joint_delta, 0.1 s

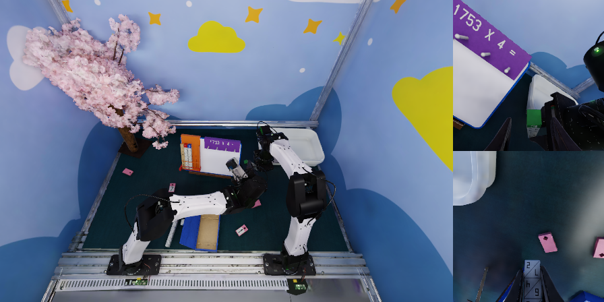R joints 12 108 93 -64 -3 90, 391 -214 125, 17 10 -98, -96 -18 -19, 16. L joints -68 122 92 5 -63 -59, 340 -139 214, 98 -5 -17, 6 -81 59, 42. Camera -135 -51 894, 63 -1 -78, 0 -100 1

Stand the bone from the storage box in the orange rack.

R500500500500500500484 L507507503520519523501
